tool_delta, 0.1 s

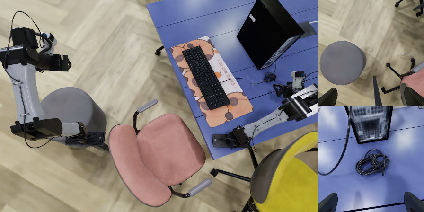R 707 912 486, -21 56 80, 98 8 20, 90. L -448 674 463, 1 88 48, 100 0 -3, 92. Camera 978, 0 93 36, 100 0 0

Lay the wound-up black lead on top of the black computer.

R512510501509507482501 L500500500
